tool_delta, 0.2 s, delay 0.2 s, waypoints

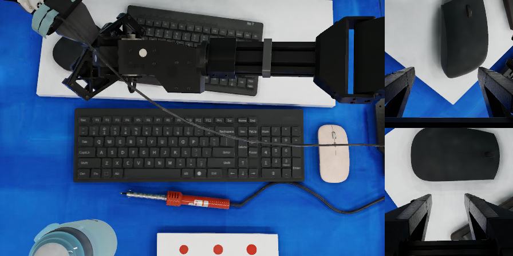R -144 692 269, -43 84 33, 59 -1 81, 32. L -224 683 340, 41 87 -29, 70 -50 -51, 61. Camera 764, 5 98 20, 100 -5 0

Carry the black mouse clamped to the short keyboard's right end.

R494502516500499501499 L497494516499499500439
